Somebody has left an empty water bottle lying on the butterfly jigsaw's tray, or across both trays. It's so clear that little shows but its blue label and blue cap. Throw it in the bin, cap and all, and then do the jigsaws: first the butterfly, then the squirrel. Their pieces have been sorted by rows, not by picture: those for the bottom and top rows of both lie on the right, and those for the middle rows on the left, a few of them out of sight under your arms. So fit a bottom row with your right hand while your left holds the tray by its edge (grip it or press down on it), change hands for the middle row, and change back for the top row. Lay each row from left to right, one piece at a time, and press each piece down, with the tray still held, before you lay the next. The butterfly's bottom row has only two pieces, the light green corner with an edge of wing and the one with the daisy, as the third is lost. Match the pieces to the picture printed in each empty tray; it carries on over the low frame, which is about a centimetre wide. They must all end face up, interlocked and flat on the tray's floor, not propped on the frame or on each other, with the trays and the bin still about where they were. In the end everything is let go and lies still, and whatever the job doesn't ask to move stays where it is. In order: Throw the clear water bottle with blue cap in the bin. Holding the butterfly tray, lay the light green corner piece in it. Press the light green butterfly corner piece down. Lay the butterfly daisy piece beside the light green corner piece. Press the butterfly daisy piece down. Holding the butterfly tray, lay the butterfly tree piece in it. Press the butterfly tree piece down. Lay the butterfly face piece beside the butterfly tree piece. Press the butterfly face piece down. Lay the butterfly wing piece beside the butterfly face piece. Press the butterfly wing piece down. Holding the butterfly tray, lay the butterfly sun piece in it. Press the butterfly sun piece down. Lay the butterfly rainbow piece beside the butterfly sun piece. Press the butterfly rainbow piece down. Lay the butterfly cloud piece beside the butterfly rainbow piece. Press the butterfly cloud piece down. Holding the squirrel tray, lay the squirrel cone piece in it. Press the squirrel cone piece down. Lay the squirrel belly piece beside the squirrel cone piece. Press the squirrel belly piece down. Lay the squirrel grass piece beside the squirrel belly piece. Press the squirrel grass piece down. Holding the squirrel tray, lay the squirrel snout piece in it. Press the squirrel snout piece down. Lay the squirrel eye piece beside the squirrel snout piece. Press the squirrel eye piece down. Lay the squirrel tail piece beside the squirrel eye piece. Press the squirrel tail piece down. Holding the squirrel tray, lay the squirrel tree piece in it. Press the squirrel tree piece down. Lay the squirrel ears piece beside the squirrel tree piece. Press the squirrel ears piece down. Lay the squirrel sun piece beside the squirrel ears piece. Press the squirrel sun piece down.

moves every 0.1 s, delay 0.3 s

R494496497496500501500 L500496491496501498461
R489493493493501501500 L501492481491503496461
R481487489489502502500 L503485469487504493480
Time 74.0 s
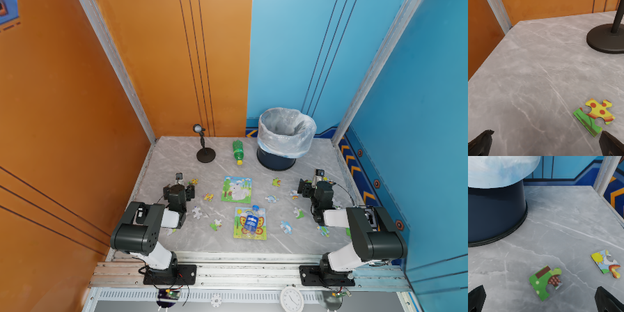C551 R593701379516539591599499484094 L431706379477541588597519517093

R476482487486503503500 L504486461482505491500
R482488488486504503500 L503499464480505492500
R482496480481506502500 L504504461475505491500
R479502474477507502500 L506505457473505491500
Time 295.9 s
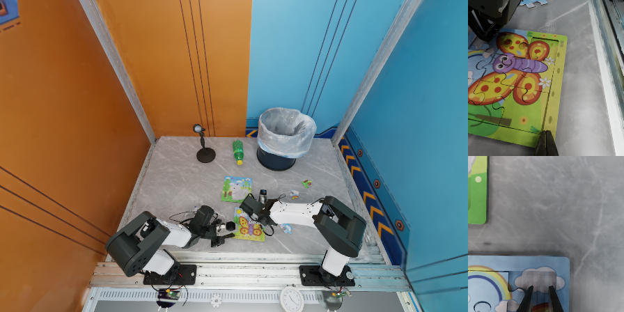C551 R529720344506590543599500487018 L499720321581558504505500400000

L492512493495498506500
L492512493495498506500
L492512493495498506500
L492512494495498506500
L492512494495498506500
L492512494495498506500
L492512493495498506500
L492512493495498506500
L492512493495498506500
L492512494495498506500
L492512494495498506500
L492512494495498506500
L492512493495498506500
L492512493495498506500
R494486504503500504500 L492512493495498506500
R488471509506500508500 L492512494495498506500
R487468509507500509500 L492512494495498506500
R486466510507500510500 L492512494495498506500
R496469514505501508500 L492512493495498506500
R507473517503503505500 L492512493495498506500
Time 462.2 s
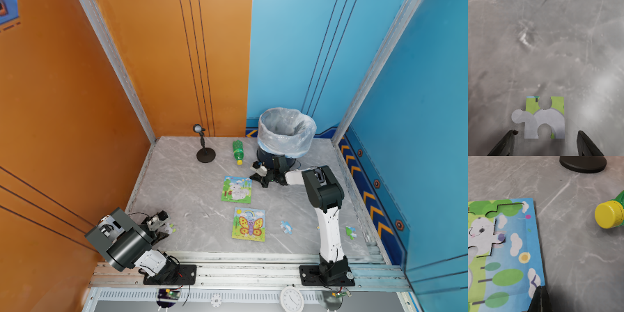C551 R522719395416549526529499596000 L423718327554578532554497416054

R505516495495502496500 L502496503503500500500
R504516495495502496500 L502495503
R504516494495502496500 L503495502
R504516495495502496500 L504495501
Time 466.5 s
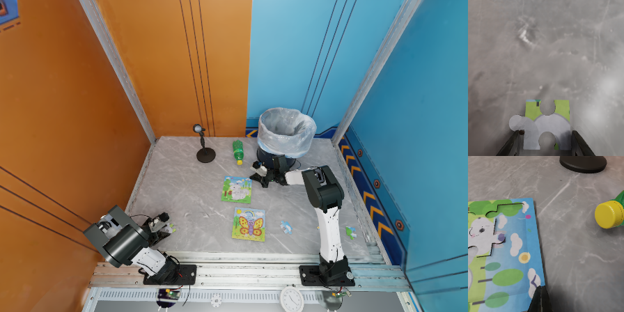C551 R522719395416548526529499596000 L424722328555576534554500416042

R504516495495502496500
R505516495495502496500
R504516495495502496500 L501491498503501505495
R504516495495502496500 L501482498507501510507
R504516495495502496500 L501474499507501510500
R505516494495502496500 L499471501505501506500
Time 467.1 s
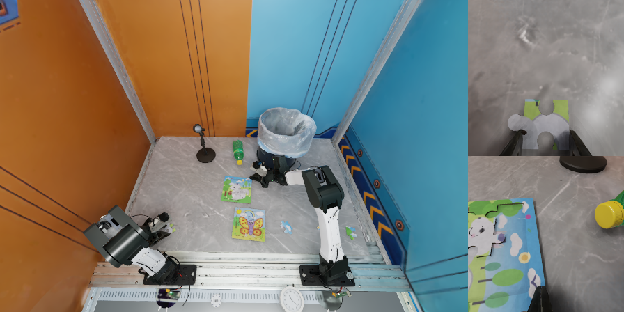C551 R522719395416548526529499596000 L424721328554577534554500416039

R505516495495502496500 L508476505501498501500
R504516495495502496500 L514477511500496499500
R504516495495502496500 L523476519500492499500
R505516495495502496500 L528476523500488498500
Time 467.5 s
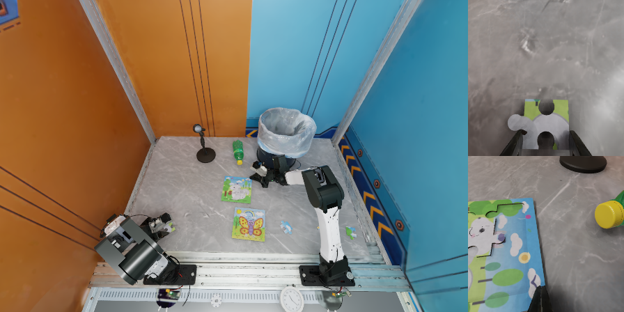C551 R522719395416548526529499596000 L425714327548579538553509416039

R505516495495502496500 L528480523499485496500
R504516495495502496500 L527486526499482495500
R504516494495502496500 L526490529499480495500
R504516495495502496500 L527491533500478497500
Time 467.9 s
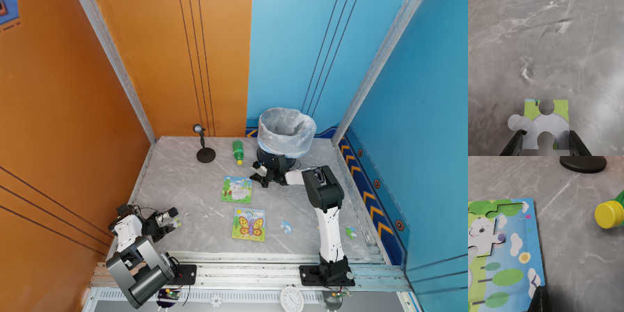C551 R522719395416548526529499596000 L436707331546580539553510416039

R504515495495502496500 L515491531502480498500
R504516495495502496500 L514490536504478499500
R504516495495502496500 L516490540505477499500
R505516495495502496500 L526490543506479499500
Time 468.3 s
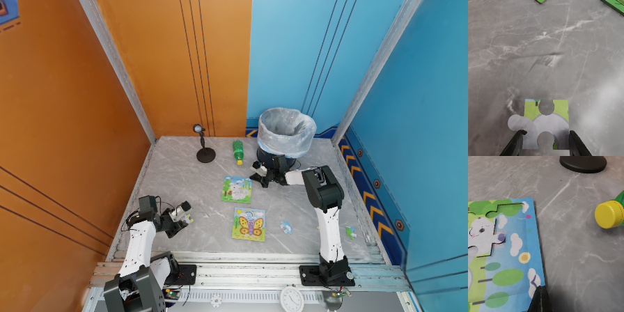C551 R522719395416548526529499596000 L447707334546580538559504419039

R504516495495502496500 L516488540508481498500
R504516495495502496500 L516487543509479498500
R504516495495502496500 L520486545510478498500
R505516495495502496500 L532485547510480497500
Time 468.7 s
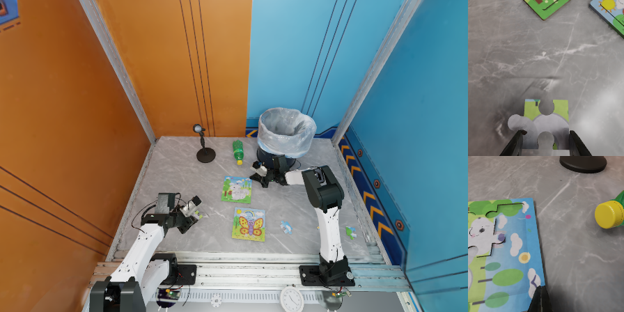C551 R522719395416548526529499596000 L458708338541582540568501427039

R504516495495502496500 L523480545512482496500
R504516494495502496500 L524474551514480495500
R504516495495502496500 L530469556517480494500
R505516495495502496500 L541470558516481493500
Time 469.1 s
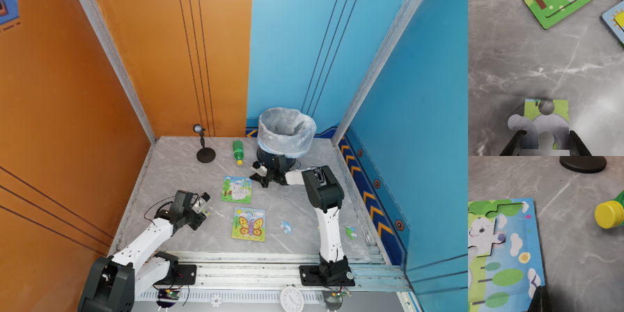C551 R522719395416548526529499596000 L465713342533586538576500435039

R504516495495502496500 L533472550515483493500
R504516495495502496500 L532473549515482492500
R505516495495502496500 L536473549515482492500
R504516495495502496500 L543475552514482492500
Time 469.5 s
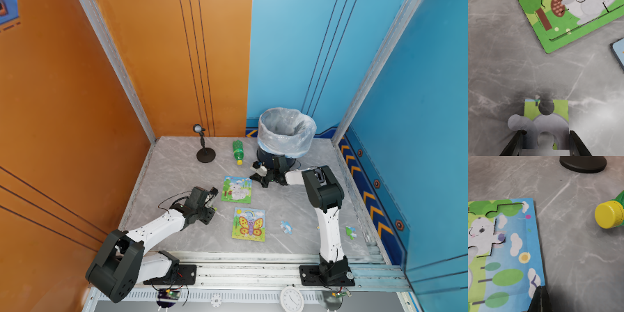C551 R522719395416548526529499596000 L474713349526586544583502445039

R505516495495502496500 L537474546514485491500
R505516495495502496500 L536475546514484490500
R504516495495502496500 L538477545513483491500
R504516495495502496500 L545480547513482491500
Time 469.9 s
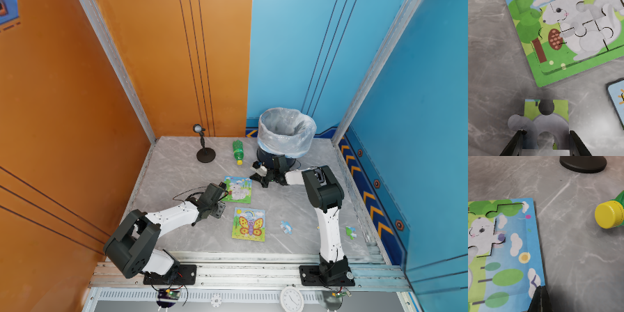C551 R522719395416548526529499596000 L484713356521585548589504455039

R505516495495502496500 L539479540513486491500
R505516495495502496500 L537479539512485491500
R504516495495502496500 L538480541512484491500
R504516494495502496500 L544482544511483491500
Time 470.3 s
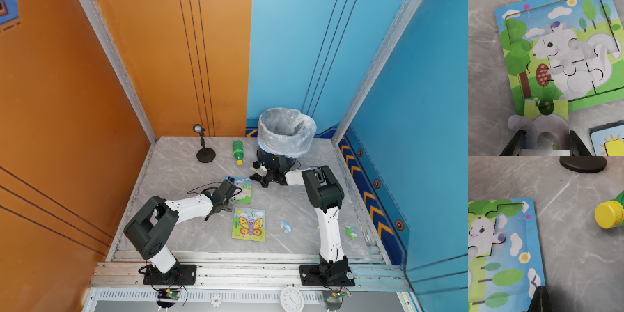C551 R522719395416548526529499596000 L494714363516584552593504465039

R504516495495502496500 L536484534510486492500
R504516495495502496500 L530486530509487493500
R504516495495502496500 L525487528508487494500
R505516495495502496500 L527487529508488494500
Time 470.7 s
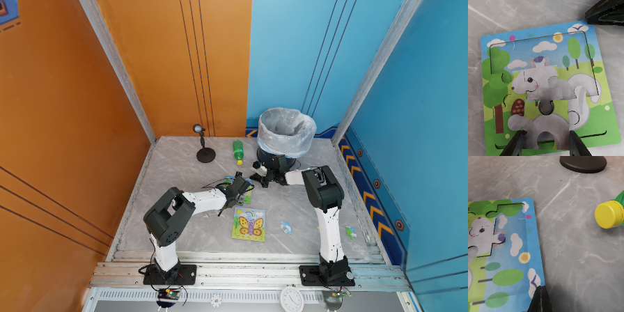C551 R522719395416548526529499596000 L505714371512582557597503475039

R504515495495502496500 L522487524508490495500
R504516495495502496500 L515490518508492495500
R504516495495502496500 L510494515508494495500
R505516495495502496500 L509496514508495495500
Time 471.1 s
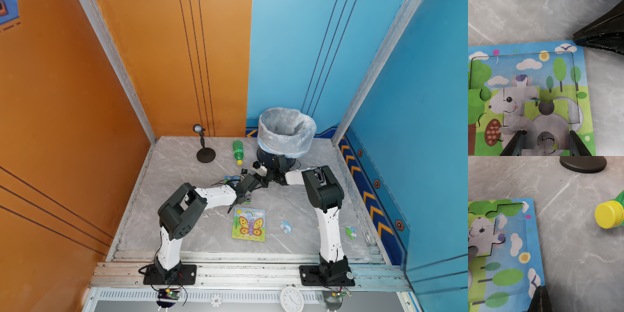C551 R522719395416548526529499596000 L510715375508581558599502483039

R505516495495502496500 L510496514508496495500
R504515495495502496500 L511496514508496495500
R504515495495502496500 L511496513508497495500
R504516495495502496500 L511496513508497495500
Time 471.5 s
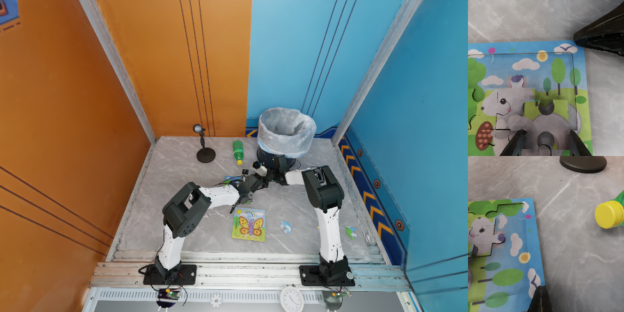C551 R522719395416548526529499596000 L510718375506581558599503485039

R504516495495502496500 L510496513509497494500
R505516495495502496500 L509495513509497494500
R505516495495502496500 L509493513508497495500
R504516495495502496500 L509493513507497495500
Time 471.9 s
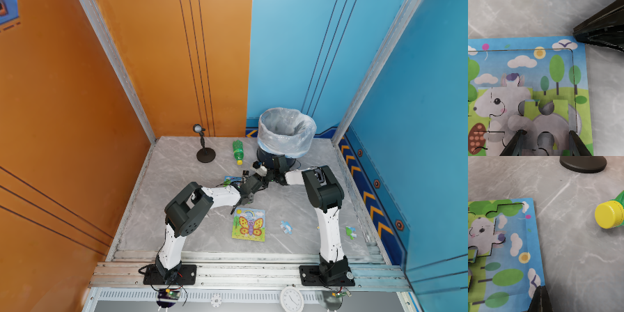C551 R522719395416548526529499596000 L511720374506581558599503485039

R504516495495502496500 L508493513507497495500
R504516495495502496500 L508493512507497495500
R505515495495502496500 L508493512507497495500
R504516495495502496500 L508493511506497496500
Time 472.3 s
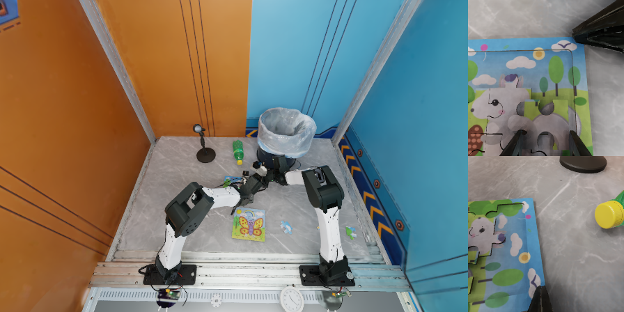C551 R522719395416548526529499596000 L511720375507580559599502486039

R504516495495502496500 L507493509505498497500
R504515495495502496500 L505492507504499497500
R505516495495502496500 L505492505503500498500
R504516495495502496500 L504493504
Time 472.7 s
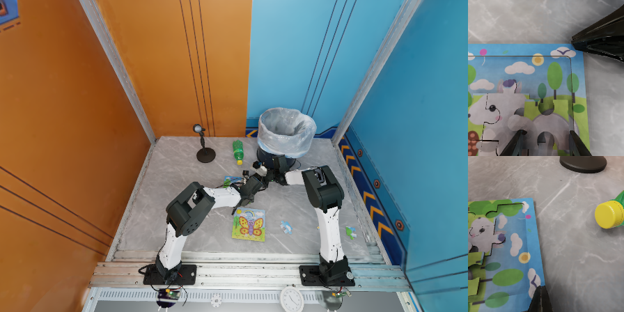C551 R522719395416548526529499596000 L512720376507578562599501488039

R504516495495502496500 L502495502
R504516495495502496500 L502495502
R505516495495502496500 L502496501
R504516495495502496500 L502496501
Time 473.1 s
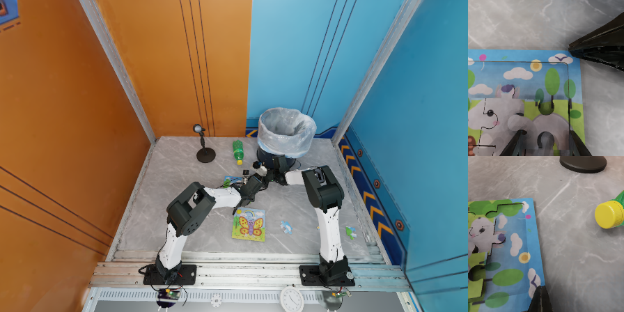C551 R522719395416548526529499596000 L513719377508577564599500489039

R504516495495502496500 L501497500
R505516495495502496500
R505516495495502496500
R504516495495502496500
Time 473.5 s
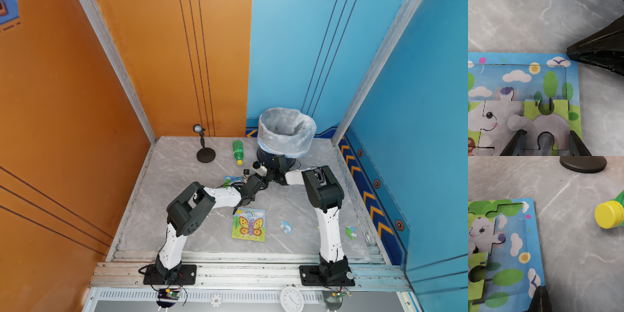C551 R522719395416548526529499596000 L513718378508576564599499488039

R504515495495502496500 L500499499
R505516495495502496500 L500500497500500499500
R504516495495502496500 L500501498
R504516495495502496500 L499502498
R505516495495502496500 L499503498
R505516495495502496500 L499504498
R504516495495502496500 L499504498
R505516495495502496500 L498505498
R505516495495502496500 L498505498
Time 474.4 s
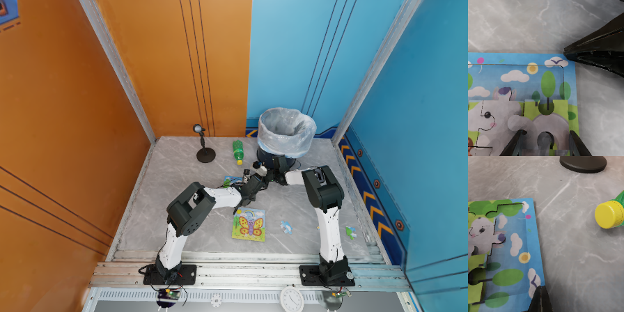C551 R522719395416548526529499596000 L514718378509576564599499488039

R504516495495502496500 L498506498
R504516495495502496500 L497506498
R505516495495502496500 L497506498
R505515495495502496500 L497506497
R504516495495502496500 L497506497
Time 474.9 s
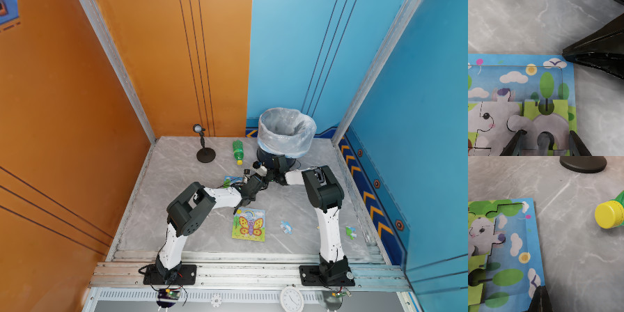C551 R522719395416548526529499596000 L514718378509576565599498488039

R504516495495502496500 L498504498
R505516495495502496500 L499503499
R505516495495502496500 L499502499
R505516495495502496500
